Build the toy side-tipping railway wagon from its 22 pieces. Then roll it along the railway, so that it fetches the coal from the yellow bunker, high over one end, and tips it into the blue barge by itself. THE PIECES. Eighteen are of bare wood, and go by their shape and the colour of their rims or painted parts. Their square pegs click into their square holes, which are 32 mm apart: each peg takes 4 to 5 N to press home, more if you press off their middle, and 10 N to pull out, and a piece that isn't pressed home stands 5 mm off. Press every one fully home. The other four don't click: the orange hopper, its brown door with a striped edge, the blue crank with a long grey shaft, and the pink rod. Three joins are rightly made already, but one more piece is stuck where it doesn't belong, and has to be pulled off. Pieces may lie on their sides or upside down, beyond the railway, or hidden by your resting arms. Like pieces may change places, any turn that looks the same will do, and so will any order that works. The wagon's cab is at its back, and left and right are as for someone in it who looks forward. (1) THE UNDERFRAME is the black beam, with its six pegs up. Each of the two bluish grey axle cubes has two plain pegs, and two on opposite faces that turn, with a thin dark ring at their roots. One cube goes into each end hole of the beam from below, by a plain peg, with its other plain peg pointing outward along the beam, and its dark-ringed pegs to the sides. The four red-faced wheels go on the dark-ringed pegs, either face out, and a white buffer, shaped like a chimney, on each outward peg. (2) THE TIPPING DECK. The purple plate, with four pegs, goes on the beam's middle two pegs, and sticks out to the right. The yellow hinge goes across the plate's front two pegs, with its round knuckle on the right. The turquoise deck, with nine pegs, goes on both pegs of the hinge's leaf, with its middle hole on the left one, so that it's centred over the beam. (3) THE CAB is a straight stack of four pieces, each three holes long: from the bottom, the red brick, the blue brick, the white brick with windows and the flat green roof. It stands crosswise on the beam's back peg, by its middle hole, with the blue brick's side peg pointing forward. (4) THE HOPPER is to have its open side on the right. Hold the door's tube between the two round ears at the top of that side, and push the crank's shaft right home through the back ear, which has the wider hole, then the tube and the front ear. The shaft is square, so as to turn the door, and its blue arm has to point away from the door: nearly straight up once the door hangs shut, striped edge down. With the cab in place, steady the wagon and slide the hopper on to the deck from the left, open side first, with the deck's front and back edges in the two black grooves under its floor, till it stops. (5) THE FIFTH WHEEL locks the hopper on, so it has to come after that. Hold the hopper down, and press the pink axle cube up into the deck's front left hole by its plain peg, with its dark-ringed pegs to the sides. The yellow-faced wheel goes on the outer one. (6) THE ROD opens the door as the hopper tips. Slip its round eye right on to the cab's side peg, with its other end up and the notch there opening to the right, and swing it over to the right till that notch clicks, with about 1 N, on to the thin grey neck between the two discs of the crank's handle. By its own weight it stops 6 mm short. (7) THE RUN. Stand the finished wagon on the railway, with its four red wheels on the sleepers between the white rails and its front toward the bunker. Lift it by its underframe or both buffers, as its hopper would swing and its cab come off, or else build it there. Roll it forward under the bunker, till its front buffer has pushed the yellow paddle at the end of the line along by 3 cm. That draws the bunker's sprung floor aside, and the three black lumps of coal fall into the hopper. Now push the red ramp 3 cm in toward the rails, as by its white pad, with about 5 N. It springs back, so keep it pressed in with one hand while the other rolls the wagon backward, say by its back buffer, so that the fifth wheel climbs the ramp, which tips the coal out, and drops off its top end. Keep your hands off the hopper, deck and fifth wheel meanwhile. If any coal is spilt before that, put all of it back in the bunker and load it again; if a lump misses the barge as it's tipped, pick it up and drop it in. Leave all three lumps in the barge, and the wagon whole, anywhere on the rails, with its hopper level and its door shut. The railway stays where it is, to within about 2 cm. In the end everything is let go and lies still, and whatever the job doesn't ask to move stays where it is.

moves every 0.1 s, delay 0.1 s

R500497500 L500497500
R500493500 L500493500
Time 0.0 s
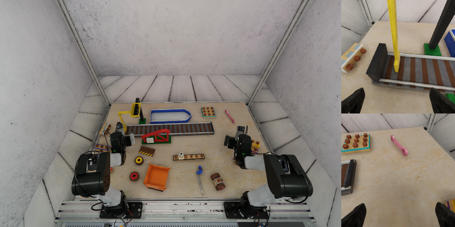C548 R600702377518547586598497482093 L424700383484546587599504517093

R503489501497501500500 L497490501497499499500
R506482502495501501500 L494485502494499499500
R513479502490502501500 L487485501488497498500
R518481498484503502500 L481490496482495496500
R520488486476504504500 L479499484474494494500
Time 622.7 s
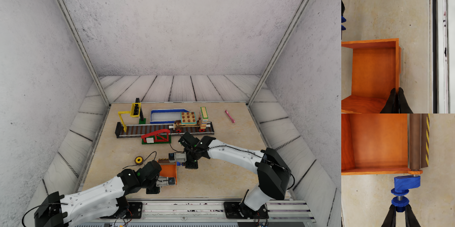C548 R517698332470595504497495600014 L489704310548585520502522403004

R502502500
R502502500
R502502500
R502502500
R502501500
hold
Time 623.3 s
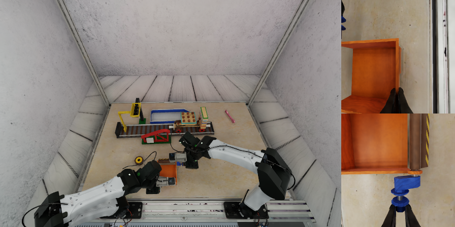C548 R517699332468595503497496600014 L489704310548585520502522403004

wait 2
R499500500 L501501499
R496499501501500501490 L501500499
R494498502 L502499499500501499497
R492498503501500502490 L503499499
R490497505502500503490 L504498499501502498497
R488496505502500504490 L505497499501502498497
R488496505502500504490 L505497499501502498497
R488496505502500504490 L505497499501502498497
R488496505502500504490 L505497499501503497497
R488496505502500504490 L505497499501503497497
R489496505502500504490 L505497499501503497497
R489496505502500503490 L505497499501503498497
R489496505502500503490 L505497499501503498497
R489496505502500503490 L505497499501503497497
R489496505502500503490 L505497499501503497497
R489496505502500503490 L505497499501503498497
R491497503500500503490 L505497499501503497497
R495499500498499502490 L506497499501503497497
R498499499497499501490 L506497498501503497497
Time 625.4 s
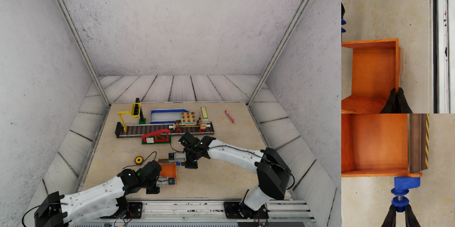C548 R516699332467594503497496600014 L489704310548585521502523403004

R497499499495499501490 L507496498501503497497
R495498500493499502490 L507496498501504497497
R495498499492499502490 L507496498501504496497
R494497499491499502490 L508495498501504496497
R493497499492499503490 L509495498501505496497
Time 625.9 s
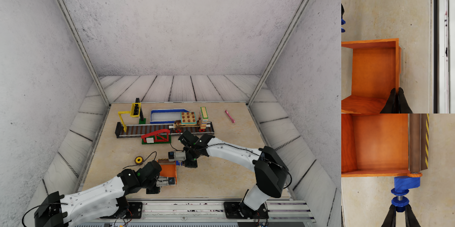C548 R516698333468595499497500600014 L489704310548585521503523403004

R493497499492499503490 L509495498501505496497
R493497499493499503490 L509495497501505496497
R493497499494499503490 L509495497501506496497
R493497499495499504490 L509495497501506496497
R494497498496499504490 L509495497501506496497
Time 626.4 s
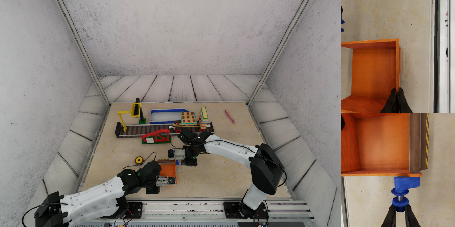C548 R516698333468595493496506600014 L489704310548585522503523403004

R494498498497500504490 L509495497501506496497
R494498498497500504490 L509495497501506496497
R494498498497500503490 L509495497501506496497
R494498498497500503490 L509495497501506496497
R493498498497500504490 L509495497501506496497
R494498498497499504490 L509495497501506496497
R495498499498500503490 L507496498501505497497
R497499499499500502490 L504498498501503498497
R498499499499500501490 L502500499500502499497
R500500500500500500490 L500501499500500500497
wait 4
R500500500500500500522
R500500500500500500522
R500500499499500500517
R509504495497501496500
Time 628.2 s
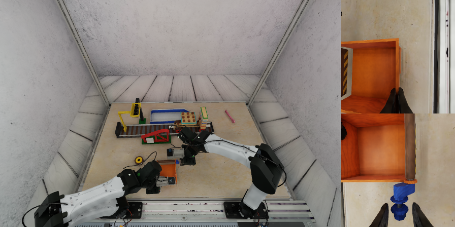C548 R511696335462592496495503600033 L489705310547585522503523403004

R522513490494502490500
R528517487493502487500
R529517486493502486500
R530518486493503486500
R530518486493503485500
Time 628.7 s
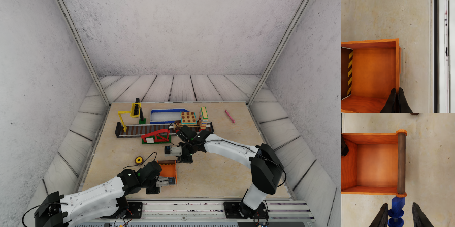C548 R508694337456590498494499600033 L489705310547585521502523403004

R531518486493503485500
R531518486493502485500
R532518486492503485500
R532518486493503485500
R532518486492503485500
R532518486493503485500
R532518486493503485500
R532518486492503485500
R532518486492503485500
R532518486493503485500
R532518486493503485500
R532518486492503485500
R532518486492503485500
R532518486493503485500
R532518486493503485500
R532518486492503485500
R532519486492503485500
R532518486492503485500
R532518486492503485500
R532518486492503485500
R532518486492503485500
R532518486493503485500
R531518486493502485500
R529517486493502486500
R527516487493502487500
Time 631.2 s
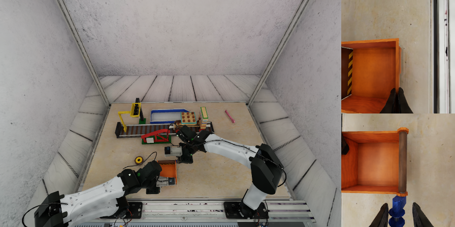C548 R508694336457590497494500600033 L489705310547585521502523403004

R527516487494502487500
R526516487494502487500
R526516487494502488500
R518504492496501492500 L501500500499499499522
R511495495497501495500 L501499500499499499522
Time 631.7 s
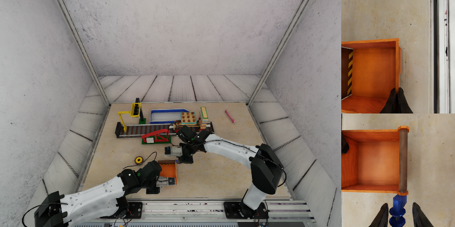C548 R508694336457590497494500600033 L489705310547585521502523403006

R508490496498501496500 L502498500499499498517
R509484495498501496500 L503496501500499497500
R514485492496501494500 L503495502501499497500
R518487489494501492500 L503496502501498497500
R520493487494501491500 L503496502500498497500
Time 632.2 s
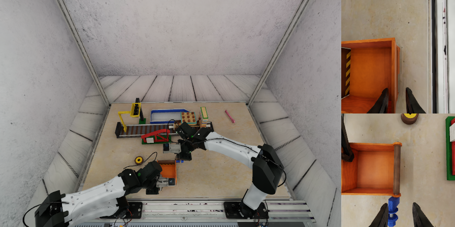C548 R505688339454589500494496600033 L489705309547586520501522402025

R522495486493501491500 L502496502500498497500
R523498484493501490500 L502496502500498497500
R523496485493501490500 L503496502501498497500
R522495486494501491500 L503497501
R522497487494501491500 L502497502
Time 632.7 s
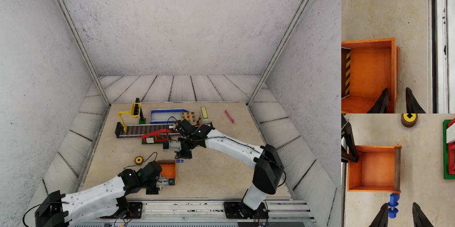C548 R506684338455589500494497600033 L489705309547586520501522402025

R523498486494501491500 L502496502500498498500
R523498486494501490500 L502496502500498498500
R523498486494501491500 L502496502500498498500
R522499487494501491500 L502495503501498497500
R522502488494501491500 L502495503501498497500
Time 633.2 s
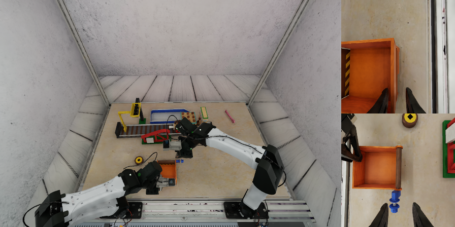C548 R506681338456590499494498600033 L489706309547586520500522402025

R521503488495501491500 L502496503500498497500
R520504488495501492500 L502497502500498498500
R520505488495501492500 L502496502500498498500
R520505489495501492500 L503495502500498497500
R520505488495501492500 L502495503500498497500
R520505488495501492500 L502495503500498497500
R520505488495501492500 L503495502500498497500
R520505489495501492500 L503495502500498497500
R520505489495501492500 L503495502500498497500
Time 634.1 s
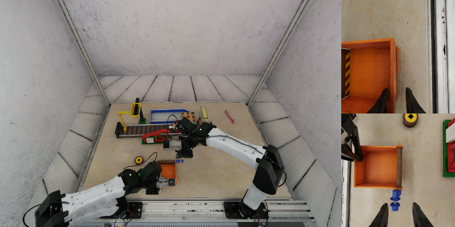C548 R507681337456590498494499600033 L489706309547586520500522403025

R519505489495501492500 L503495502500498497500
R517506489495501492500 L503495502500498497500
R517505489495501492500 L503495502500498497500
R516505490496501493500 L502495502500498497500
R516505491496501493500 L502495503500498497500
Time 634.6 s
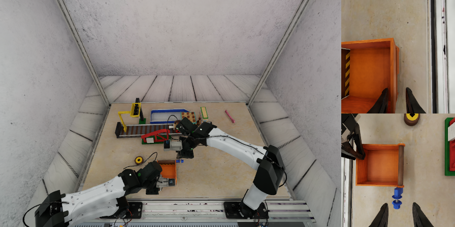C548 R508681337457590497494500600033 L489706309547586520500522403025

R516505491496501493500 L502496502500498497500
R516505492496501493500 L503497501500498498500
R516505491496501493500 L502497502500498498500
R516505491496501493500 L502497502500498498500
R516505491496501493500 L502496502500498498500
R516505491496501493500 L502496502500498498500
R516505491496501493500 L502496502500498498500
R514505492497501494500 L502496502500498497500
R512505494497501495500 L502496502500498498500
R509505496498501496500 L502497502500498498500
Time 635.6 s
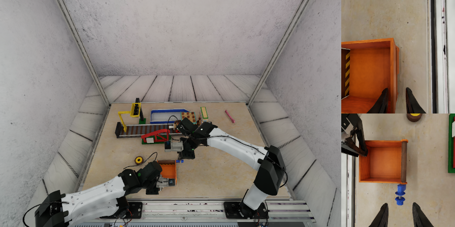C548 R509680335459591496494502600033 L489706309547586520500522403025

R507506497498501496500 L502497502500498498500
R506505497498501496500 L502496502500498498500
R506505498499501496500 L502496502500498498500
R506505498499501497500 L502497502500498498500
R505505499499501497500 L502496502500498498500
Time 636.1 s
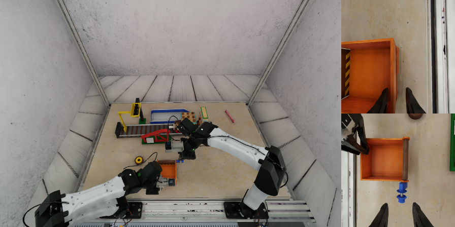C548 R510681335460592495494502600033 L489706309547586520500522403025

R505505499 L502496502500498498500
R505505498 L501493502500498497500
R505505498 L500490502500497497500
R505505498499501497500 L498482500500498498500
R505505498499501497500 L496475499500498498500
R505505498499501497500 L496462500501498496500
R505505499499501497500 L499451503502498494500
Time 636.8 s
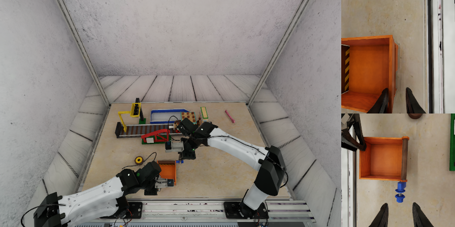C548 R510681335460592496494502600033 L486704307545588518499521402025

R505505499499501497500 L502435506505498490500
R505505498 L504425507507499487500
R504504498 L501415505509500485500
R504504498 L498409503510500484500
R504504498 L492407498510500484500
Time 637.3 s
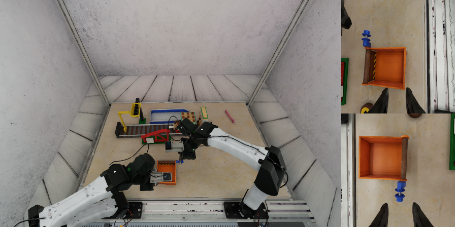C548 R511681335461592496494502600033 L486680309553581524503527404025

R504504499 L488409494510501484500
R504504499 L492417498509501487500
R504504499 L498424503507502490500
R503504498 L514436522503503495500
R503504498 L526446540500503498500
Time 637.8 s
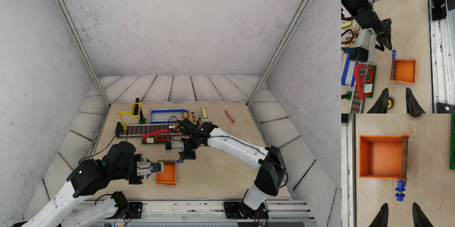C548 R511681335461592496494502600033 L483648309564569533508537407025

R503504498 L535460557498503499500
R503504499 L537467564498504499500
R503504499 L533473568500505496500
R502503499 L529475571502505495500
R502504497498504498500 L522481572503505493500
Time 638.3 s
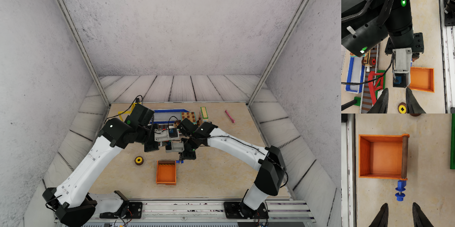C548 R511681335462592496494502600033 L495640335558577525505527404025

R502504495497508496500 L519487574502505493500
R502505491497518493500 L513498575501504492500
R501505486496527490500 L509504574501504492500
R501504483497536489500 L506515568501503493500
R504504484498543489500 L506521564500503493500
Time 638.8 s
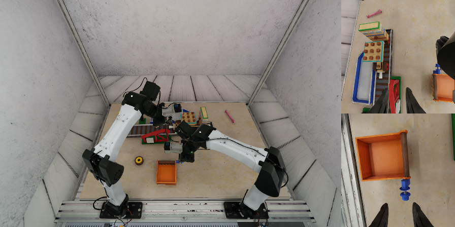C548 R511682332467594499511505599033 L500646367560578519505520402025

R506503487500548490500 L506533557499503494500
R507503489502550492500 L507540555499503494500
R506505491505551494500 L505548550498502495500
R505507493507552495500 L505550549499501495500
R502510495509552498500 L503552547500500494500
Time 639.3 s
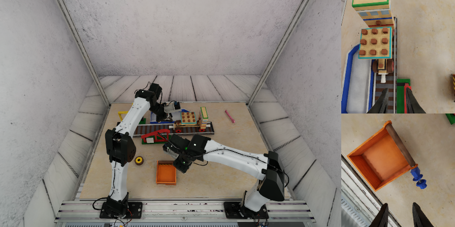C548 R510682323480597514559501581033 L501670386559580507503507400025

R500512497511552500500 L501554545500500494500
R498516498513551502500 L499551541500500494500
R497519498515550503500 L498550537500500494500
R497523500515546505500 L499534529502500494500
R497523503516542507500 L500519524504500494500
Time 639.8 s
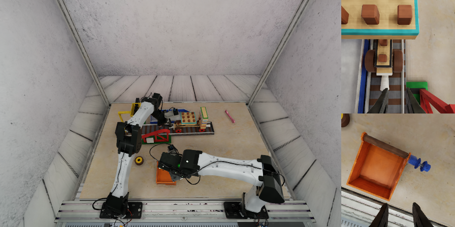C548 R507684317490594533593497537033 L499698396559581498504495400025

R499525509514533506500 L503500520506500493500
R498526512513525506500 L504490517507500493500
R498524514510516503500 L504487515506499494500
R498521513508509501500 L503488514506499494500
R497515510506505500500 L502488514505499495500
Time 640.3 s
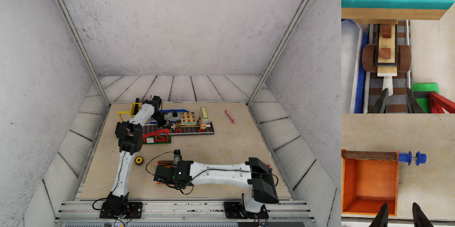C548 R507692317496589545600502505033 L499704398560580498503495400025

R499511508505503498500 L502488513505499495500
R500509507504502497500 L502488512505499495500
R501509507504501497500 L502489511504499495500
R502508507504501496500 L502490511504499495500
R502508506504501496500 L502489511504499495500
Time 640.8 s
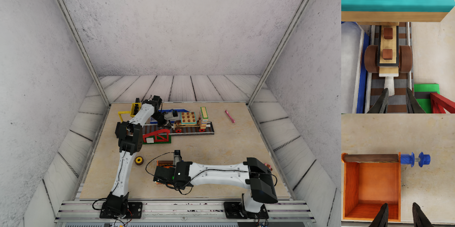C548 R506693318495588547600504502033 L499704399560580498503496400025

R502508506504501496500 L501490511504499495500
R503508506504501496500 L501489511504499495500
R503508506504501496500 L501490511504499495500
R503508506504501496500 L501490511504499495500
R503508506504501496500 L501490511504499495500
R503508506504501496500 L501490511504499496500
R503508505503501496500 L501490511504499496500
R502506503502500497500 L501490511504499496500
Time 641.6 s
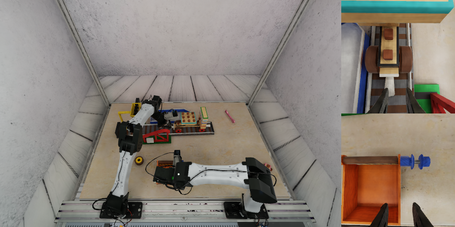C548 R506694319497587549600503502033 L499703399561580498503496400025

R501503502 L502491510504499496500
L502491510504499496500
L502492509504499497500
L501492508503499497500
L501492508503499497500
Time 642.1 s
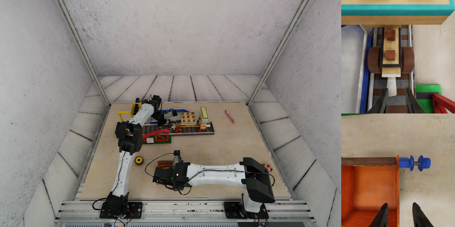C548 R506695319498587550600501502033 L499703400561579499503497400025

L501492507502499497500
L501492507502499497500
L501492507503499497500
L501492507503499497500
L501492507502499497500
L501493507502499497500
L501493507502499497500
R499509503 L501492507502499497500
R499515505499501500500 L501493507502499497500
R499518505 L501493507502499497500
R497516506 L501493507502499497500
R496512505 L501493507502499497500
